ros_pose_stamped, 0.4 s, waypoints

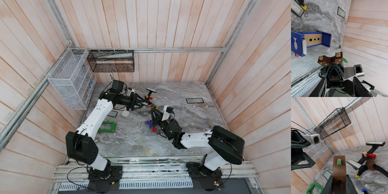R 305 -1 220, 87 49 9, 46 -73 -51, 20. L 323 70 273, 12 -87 -48, 20 -45 87, 44. Camera -117 59 880, 63 -1 -78, -2 -100 0
right_pose: {position: {x: 0.3055, y: -0.0007, z: 0.2202}, orientation: {x: -0.675, y: 0.008, z: -0.639, w: 0.369}}
right_gripper: {position: 0.0198}
left_pose: {position: {x: 0.3228, y: 0.0703, z: 0.2729}, orientation: {x: 0.853, y: 0.119, z: 0.002, w: 0.509}}
left_gripper: {position: 0.0440}

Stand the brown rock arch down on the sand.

right_pose: {position: {x: 0.3064, y: -0.0041, z: 0.2162}, orientation: {x: -0.700, y: -0.035, z: -0.636, w: 0.322}}
right_gripper: {position: 0.0067}
left_pose: {position: {x: 0.3232, y: 0.0700, z: 0.2733}, orientation: {x: 0.854, y: 0.119, z: 0.002, w: 0.507}}
left_gripper: {position: 0.0442}
